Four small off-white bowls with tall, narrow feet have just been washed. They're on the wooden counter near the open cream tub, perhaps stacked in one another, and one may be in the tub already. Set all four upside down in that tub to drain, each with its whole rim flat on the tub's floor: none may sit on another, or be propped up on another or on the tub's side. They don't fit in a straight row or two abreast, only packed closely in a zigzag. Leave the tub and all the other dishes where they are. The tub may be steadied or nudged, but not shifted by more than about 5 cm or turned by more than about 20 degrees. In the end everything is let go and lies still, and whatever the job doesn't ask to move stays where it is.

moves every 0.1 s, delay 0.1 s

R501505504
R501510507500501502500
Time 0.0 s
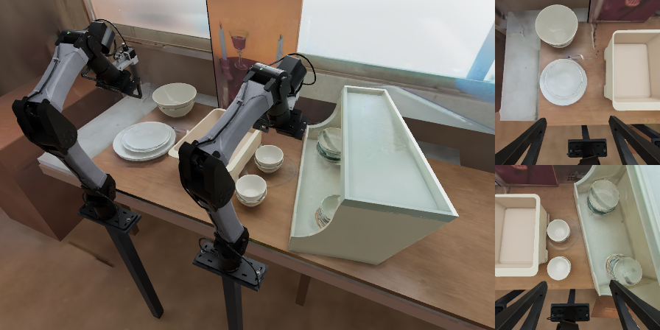C542 R526630435521588543591498459092 L402631491518587545591503458092

R503521516501502504500
R505529524502503505500
R505527526503504505500
R505526531505504505460
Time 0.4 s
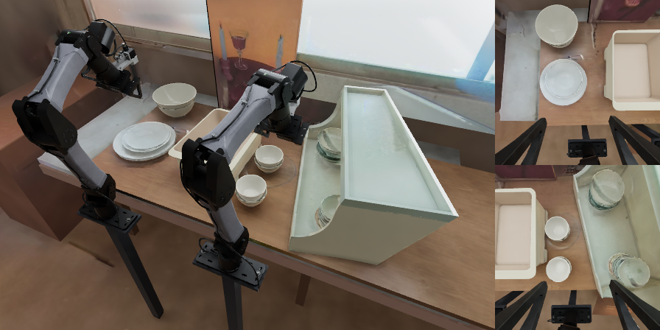C542 R527638437518590540590501457092 L402631491518587545591503458092

R505526534506504505460
R505530536506505506462
R504523530506504505481
R504523531506504505491
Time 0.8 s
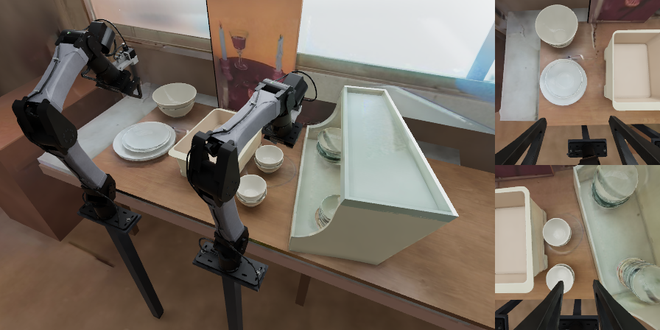C542 R529648445515591540589505454040 L402631491518587545591503458092

R504523532507504506500
R503530536506504507500
R502526530505504506500
R502525530506504506500
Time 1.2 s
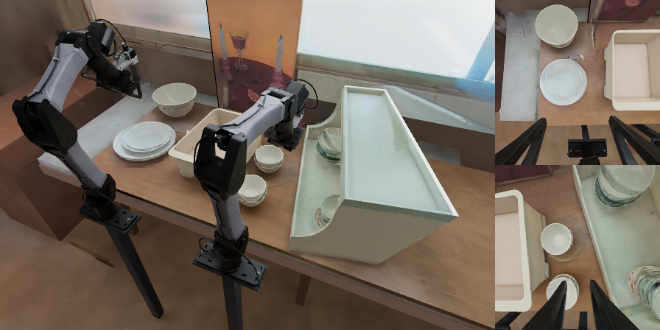C542 R530657452512591541587510451035 L402631491518587545591503458092

R502525532507504506500
R502530534506504507500
R501526530505503506500
R501522527505503506500
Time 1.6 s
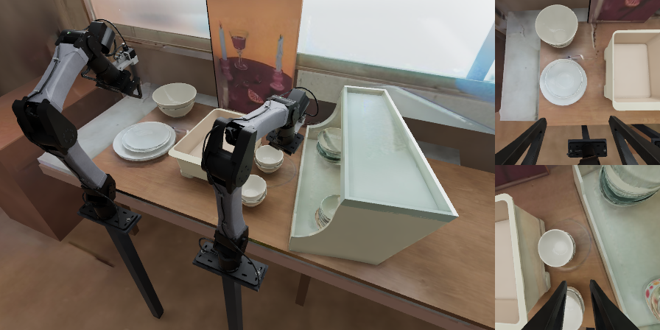C542 R532666459509590542584516448035 L402631491518587545591503458092

R500517524506503505500
R500516523505503505500
R498517520504502505500
R498514518503502505500
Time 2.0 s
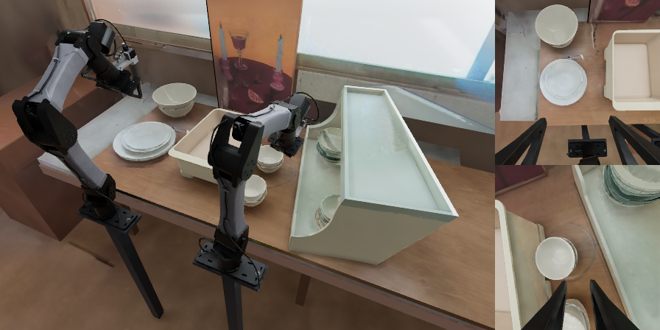C542 R533672465507590544582520447035 L402631491518587545591503458092

R497511515503501504500
R496510513503501504500
R496509512503501503500
R496510512502501504500
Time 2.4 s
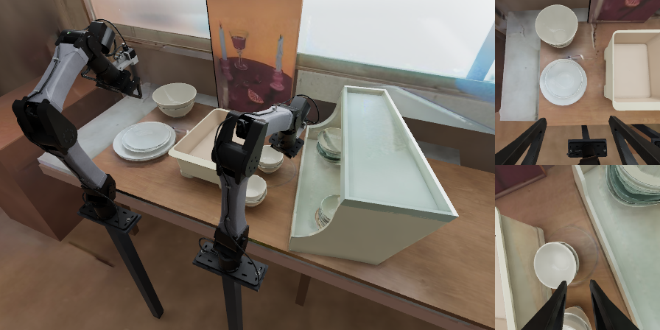C542 R534675468506589545581522446035 L402631491518587545591503458092

R496511511502501504500
R496510510502501504500
R496506508502500503500
R495504506502500503500
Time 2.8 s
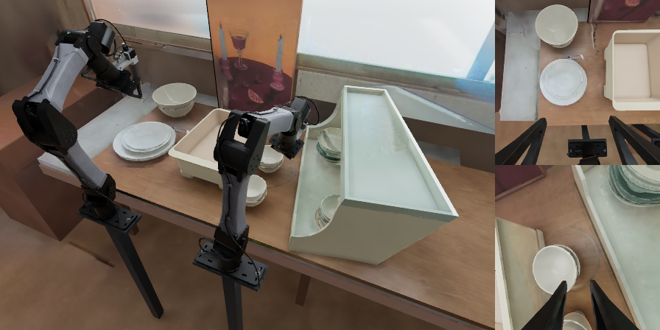C542 R534678469505589545580524445035 L402631491518587545591503458092

R495504505
R495505505
R495505504
R495505503
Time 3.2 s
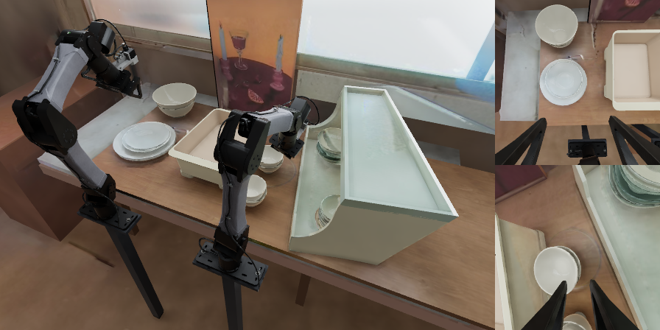C542 R534678470504588546580525445035 L402631491518587545591503458092

R496503502
R498501502
hold
hold
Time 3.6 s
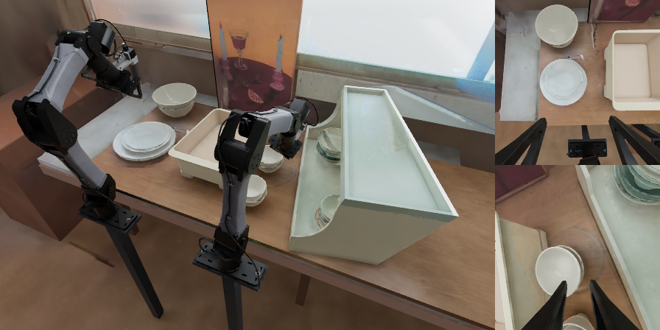C542 R533679471503588547580527446035 L402631491518587545591503458092

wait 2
R500503501
R500506502
R498512503500500499500
R498516504
R499513504
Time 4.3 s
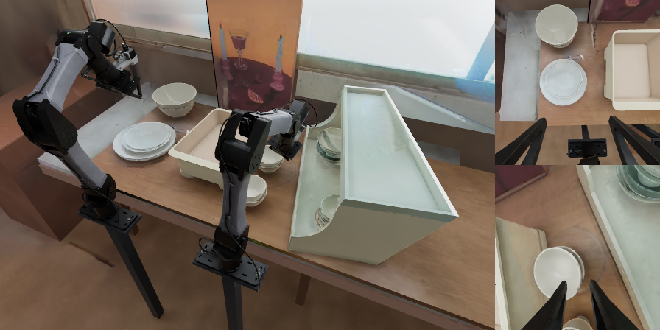C542 R532681471502588547580527446035 L402631491518587545591503458092

R502510504502501498500
R503508504502501498500
R502508503
R502507504
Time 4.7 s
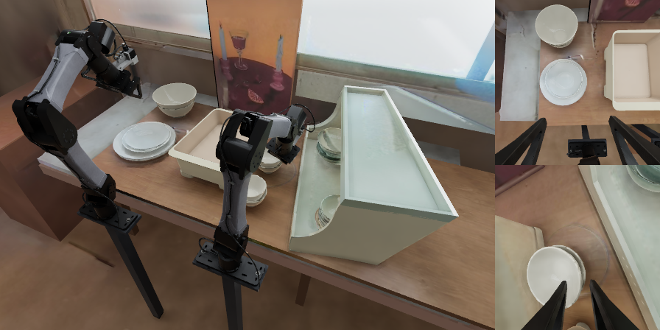C542 R531686472502588547580527446035 L402631491518587545591503458092

R502507503
R502508502
R502507501
R502505501
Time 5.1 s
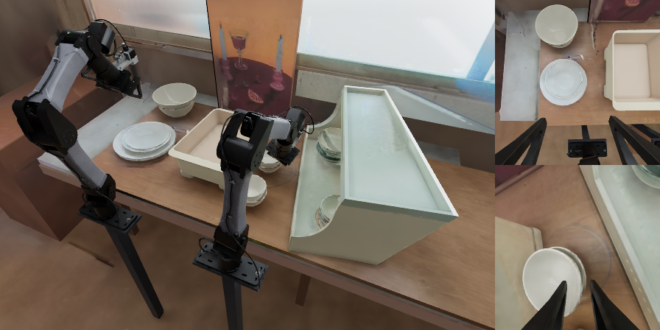C542 R531688473502588548580528446035 L402631491518587545591503458092

R502503501
R503501501
R502501500
R502501499
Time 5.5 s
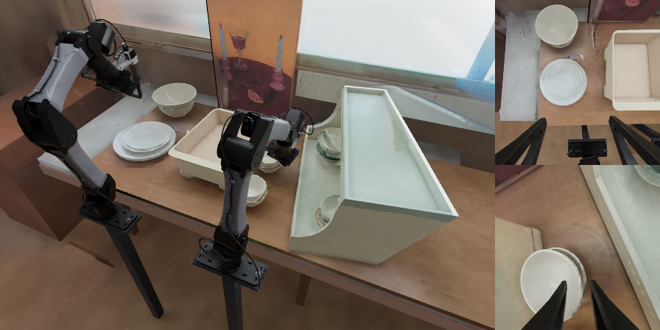C542 R531689473502588548580528446035 L402631491518587545591503458092

R502501499
R502501499
R502501499
hold
R501501499500500499466
R501500499500500499466
R501500499500500499487
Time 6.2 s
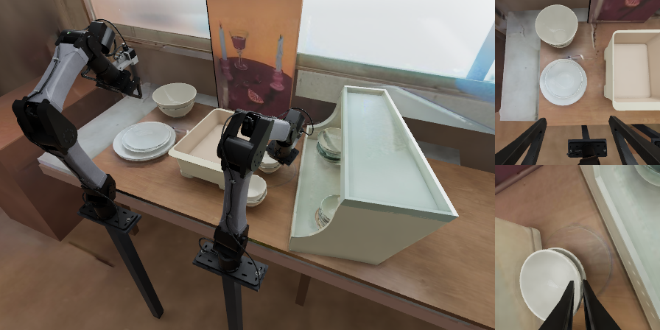C542 R531689473503588548580527446010 L402631491518587545591503458092

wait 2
R500499500 L500499500
R500495499 L503500500499500498500
R501491499 L505501500498500496500
R503479498 L512502501495501491500
R504467497 L519503501493500486500
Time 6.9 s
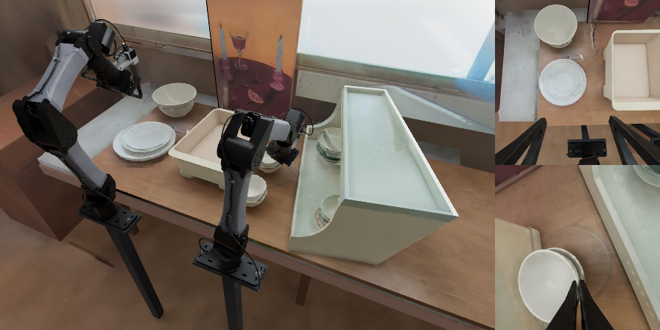C542 R531689473503588548580527446005 L402632491520587545591501458092

R506452496 L524502502491500481478
R508439498502500500496 L528500501490499478478
R507440500504499500496 L523498501492499480488
R506437499507499503496 L525497501491499479500
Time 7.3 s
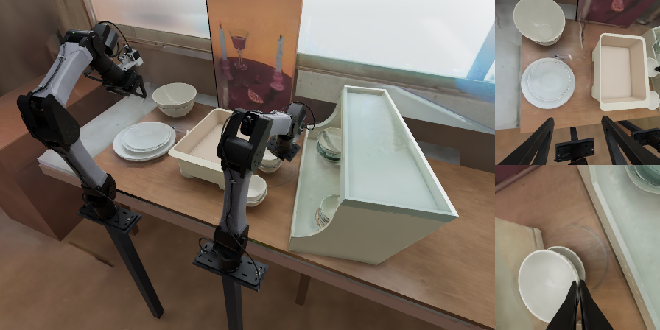C542 R532683473502590545579526445005 L409634492533587536589484458071

R504435496508498507496 L526497502491499478500
R501438497508498508496 L524498502492500481500
R497433499511497512496 L525499502491500480500
R493433498512496517496 L526500502490500479500
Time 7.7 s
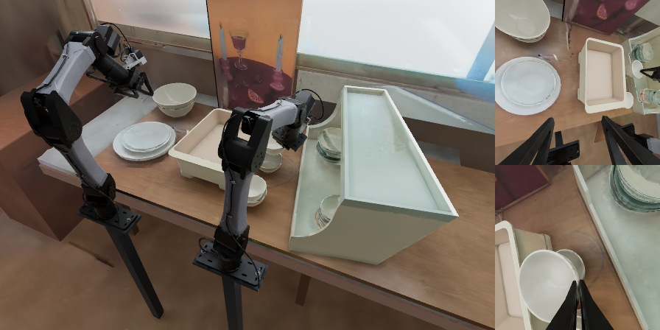C542 R535671473499588547577530444005 L415634492548583530585466459070

R491438498511496518496 L524500502491499480500
R490439498512495520496 L525500503490500479500
R487444498511494522496 L526499503490500478500
R486453498509494522496 L524498503491500480500
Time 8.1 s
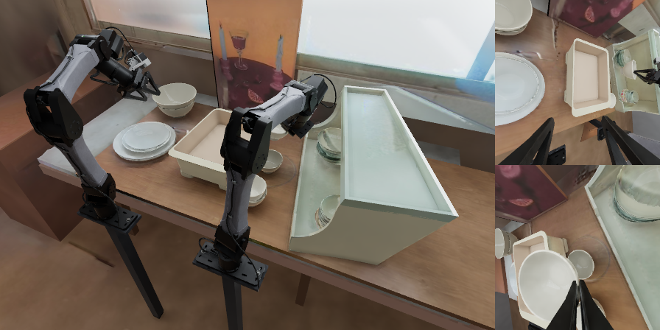C542 R537655473489583555573545448005 L422635492561576522577449463070

R479452499511494525496 L527499503490500478500
R471449500513494527496 L531498503489500475500
R458454503514494530496 L534498503488501473500
R450460506515495531496 L535495503488501472500
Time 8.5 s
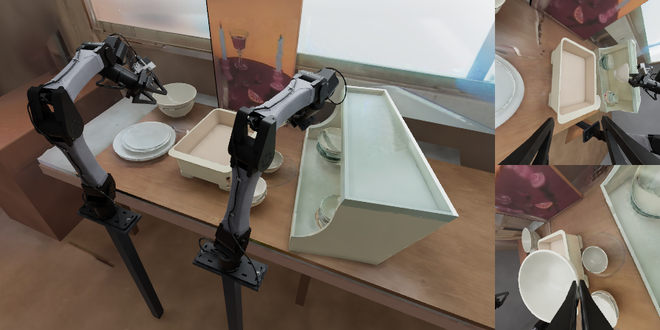C542 R534646474473575560564561454005 L429637493574565516567431471070

R457468505513496526496 L529490503492501477500
R453470505513497524496 L527489502492502478500
R449463509517497522496 L527487502493502478500
R450459509519497520496 L525490500493502479500
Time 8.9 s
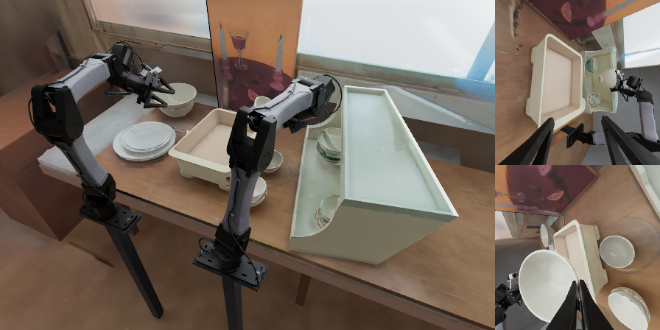C542 R525647475456565562548575455005 L436638494586550511552417479070

R450456511521497520496 L526489500492502478500
R452456513522497521496 L526485501493502477500
R457458512520497520496 L523481500496502479500
R455456513521496520496 L524478499497502478500
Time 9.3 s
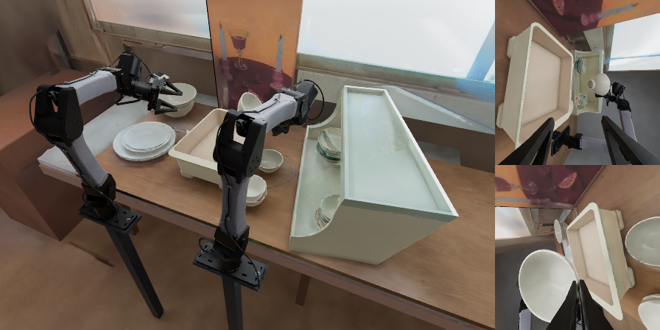C542 R511648477447551567533586460005 L443642495593536506537407491070

R455454513522496521496 L524475499497502477500
R458454510521495519496 L522475497498503478500
R457452510522495519496 L522474499498503477500
R458450511523495519496 L523473500498502477500
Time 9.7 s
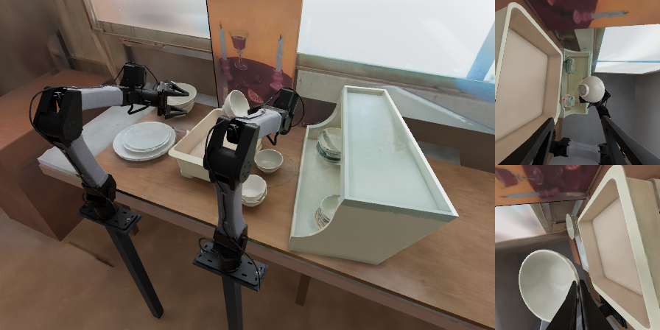C542 R498649481440535572514593466005 L450642495598520505520402500070

R461451508522495517496 L521478501498502479500
R466454506523495515496 L518481501498502482500
R474456505524496513496 L513481502499501484500
R479463503522497512496 L510481501501500486500
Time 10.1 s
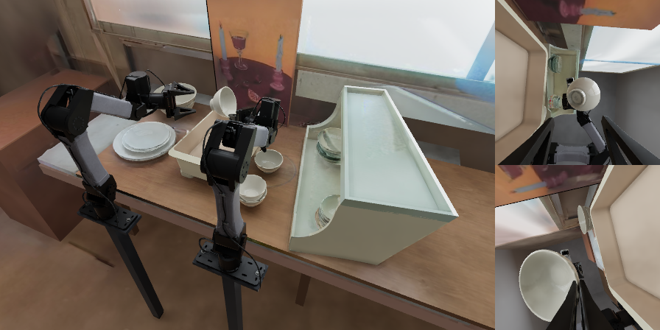C542 R486649484435517574496596474005 L456641495600503502503400506070

R486466503519497508496 L507485500501499490500
R493473503516498506496 L504488501501498493500
R498477502515499504496 L502490502501498495500
R498482500513499503496 L502494504501497496500
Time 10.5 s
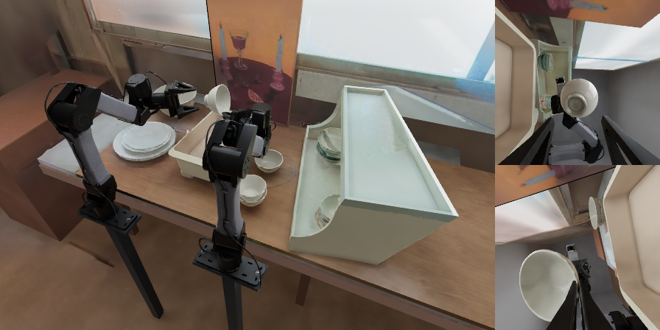C542 R482648485433504574486597482005 L458637494600494499495400506070

R497485500512499502496 L502498504500497497500
R497485499512499501496 L502499505499497497500
R498483499512499500496 L502500504499497498500
R499485499511499500496 L502500504499497498500
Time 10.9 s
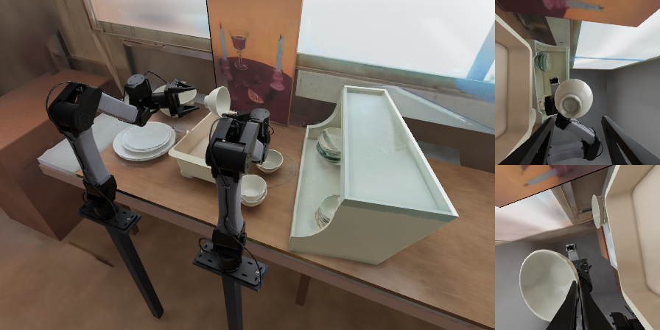C542 R481650485432499573482597485005 L459637495600492500492400506070

R499486500510499501496 L501499503
R499485500509499500496 L500499502
R499484499509499499496
R499481499509500498496
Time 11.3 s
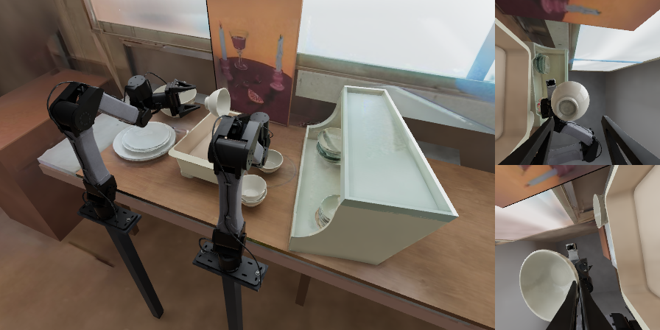C542 R481651486432496573480597487005 L459636496600491502491401506070

R499482499509500498496
R499483499508500498496
R499483499507500498496
R500485500506500499496
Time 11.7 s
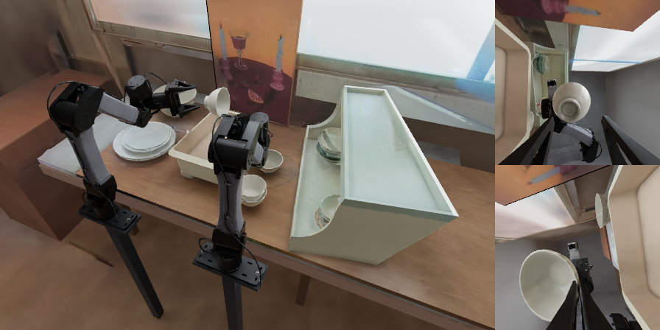C542 R481650485432494573480597489005 L459636496600491503490401506070

R500487500505500499496
R500489500504500499496
R500491500503500499496
R500492501
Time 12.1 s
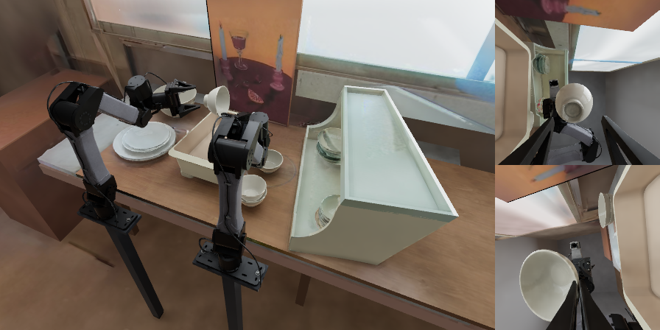C542 R481648485432493573481598492005 L459636496600491503490401506070

R500493501
R500493501
R501494500
R501495500
R500496500
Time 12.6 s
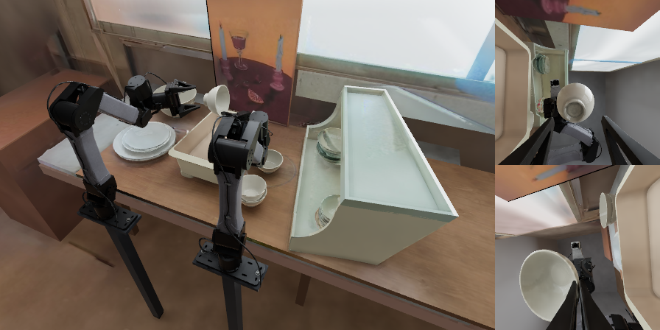C542 R480647486432492573481598493005 L459636496600491503490401506070

R500497500
hold
hold
R501502500
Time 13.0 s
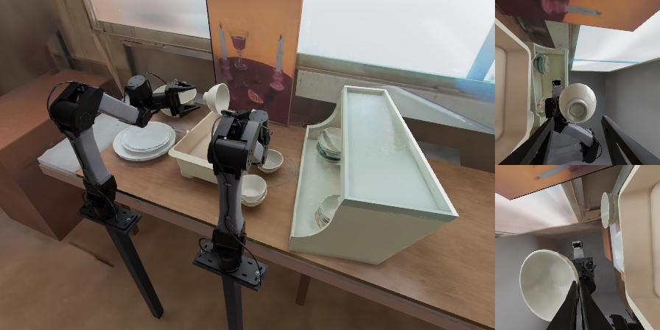C542 R480646485432491573482598495005 L459636496600491503490401506070

hold
R500502500
R500502500
R500502500
R500502500
hold
L503500498
L506500497
R500502500 L512500494499499499500
L516499492499497498500
L514499495499496498500
L511496498500495498500
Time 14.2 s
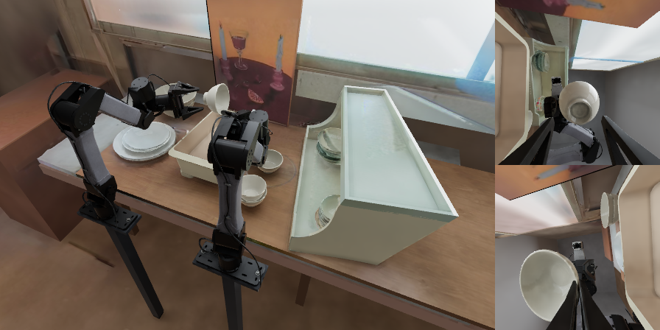C542 R480646485432491573482598494005 L463637493600490501490401508070

L508493501501495498500
L508493500501496499500
L508493499501496499500
L507493500501496499500
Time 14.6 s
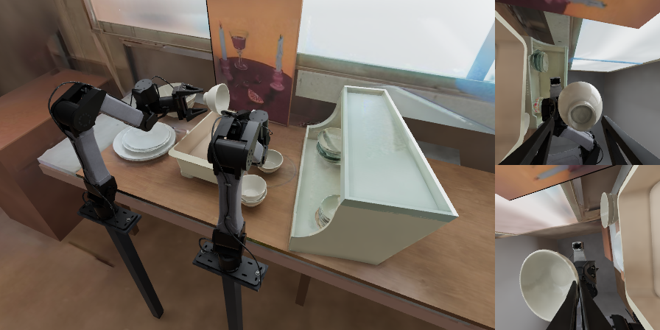C542 R480646485432492573481598494005 L466637491599490502489401509070

L507492500502496499500
L506492500502497499500
L505492500503497499500
L503491501503497499500
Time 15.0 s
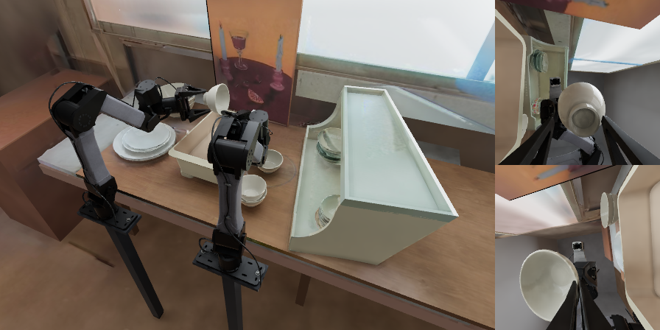C542 R480646485432492573481598494005 L468638491599490503489401510070

L501491502503497499500
L500492502503498499500
L500491502503498499500
L500491501503498499500
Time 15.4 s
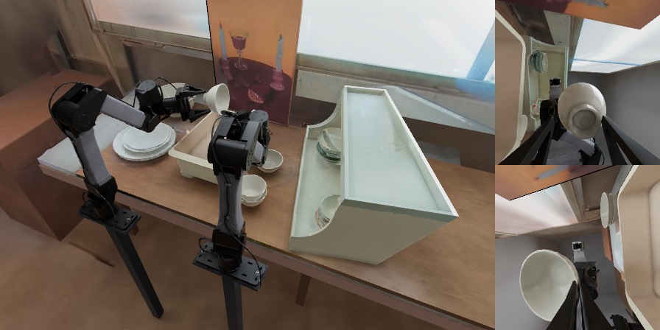C542 R480646485432492573481598494005 L469638491599489504489401510070

L500491501502498499500
L500491500
L500490499
L500490499
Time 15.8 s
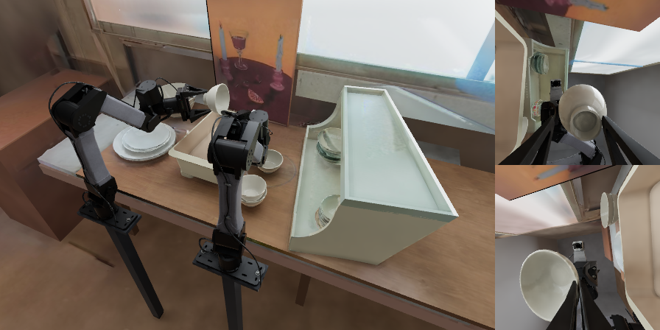C542 R480646485432492573481598494005 L469638491599490506489401510070

L500492499
L500495500
hold
hold
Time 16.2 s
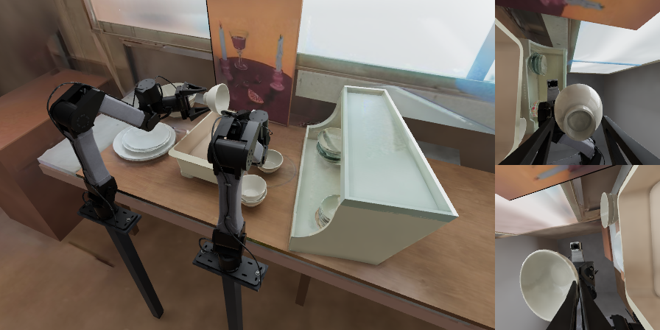C542 R480646485432492573481598494005 L469636491599489506488401508070

hold
L500499500501500500460
L500500500500500500460
L500500500500500500460
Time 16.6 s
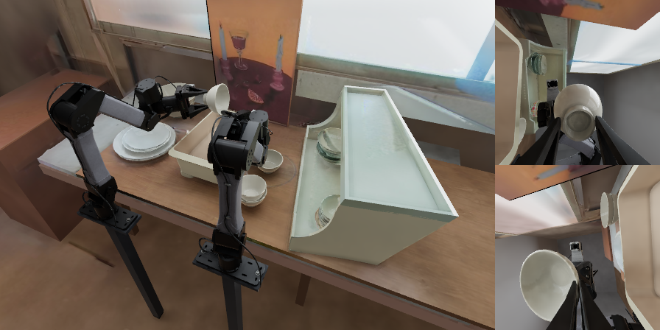C542 R480646485432492573481598494005 L469636491599489506488401508049

L500500499500501500460
L500500499500501500460
L500500499500501500460
R500500500500500500530
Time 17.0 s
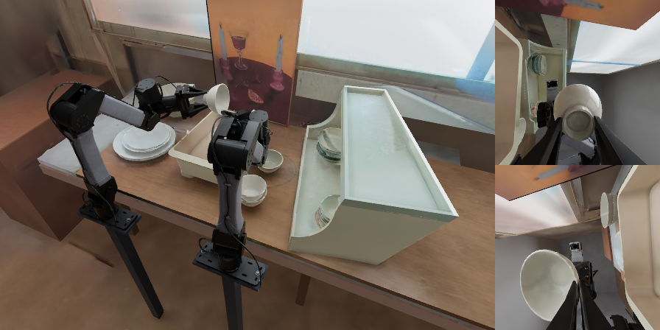C542 R481646485432492573481598494005 L469636491599489506488401508046

R500500500500500500530
R500501500500500500521
R500502500 L500498499
R501502500 L500498499
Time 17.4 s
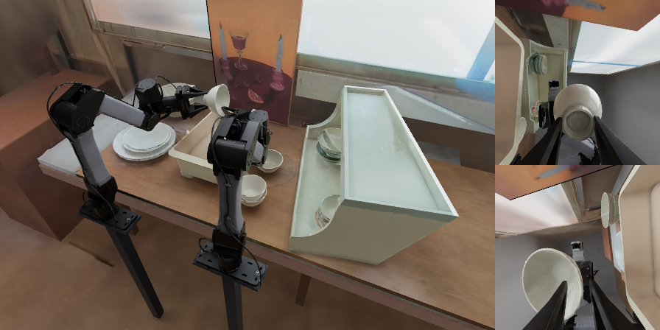C542 R480646485432491573482598494034 L469636491599489506489401509046

R501503500 L500498499
R504503498 L498498501
R507502496 L497498501
R516503491499500499500 L494499502502500501490
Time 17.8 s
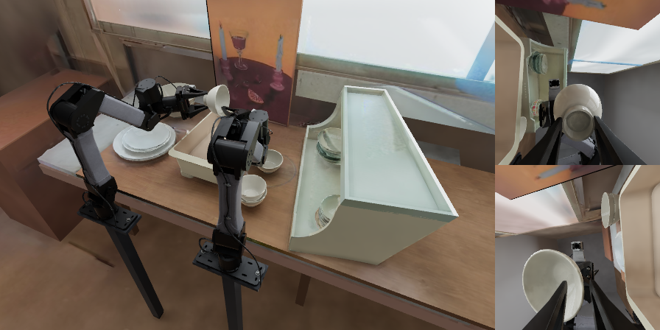C542 R480646485432491573482598495034 L469636491599490505489401509046

R524503485498500497500 L492501503503500502490
R533503482495501492500 L492503504505500508490
R536504480492501488500 L494505503508500512490
R535509483488501483500 L498506499510501518490
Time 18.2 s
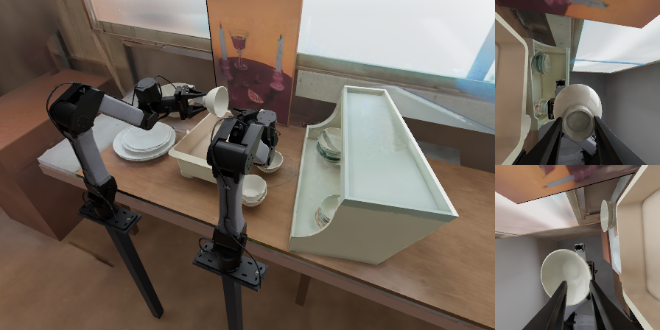C542 R489644482435494576485599496034 L468638492600493504493400507046

R535512487485501480500 L501507495513502522490
R535517489482502479500 L503513494513502525490
R534524485479502479500 L504521492511502528490
R533532482478503478500 L504528491510502529490
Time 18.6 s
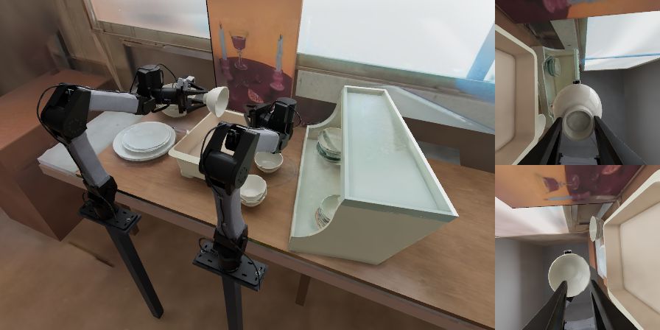C542 R501641480440512579506599490034 L469636492599510503510401492046

R533535481478504476500 L502531490510501530490
R528546481477504477500 L500530491511501531490
R522557482476504479500 L500529492511501531490
R521562484476505480500 L500530493510501531490
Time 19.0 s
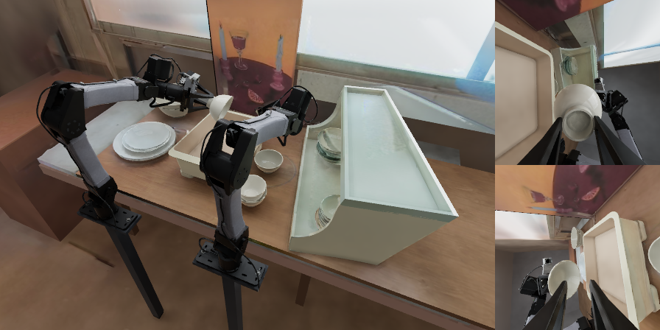C542 R512644478453537580530592476034 L472639490594534505534408479046

R523558486479505479500 L500534494509501532490
R525552488481505477500 L499538495508501533490
R525551490482505477500 L498537496509501533490
R525553489481506477500 L497534496510501532490
